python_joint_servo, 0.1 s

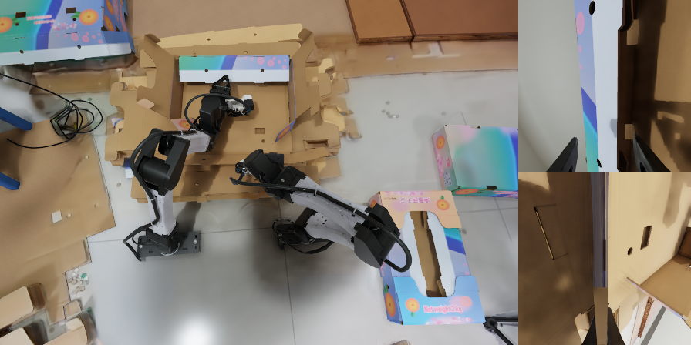R joints 46 57 35 -38 36 -48, 231 -132 131, 71 -10 -70, 70 -5 71, 3. L joints -26 115 59 49 -9 87, 514 5 173, 95 -29 -11, -11 1 -99, 49. Camera -151 -29 1017, 36 -6 -93, -8 -100 3
right.servo_j([0.811, 0.989, 0.605, -0.660, 0.630, -0.844])
right.gripper.move(0.003)
left.servo_j([-0.461, 2.014, 1.038, 0.861, -0.156, 1.527])
left.gripper.move(0.049)

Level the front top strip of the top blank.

right.gripper.move(0.000)
left.servo_j([-0.445, 2.073, 1.132, 0.836, -0.125, 1.518])
left.gripper.move(0.050)
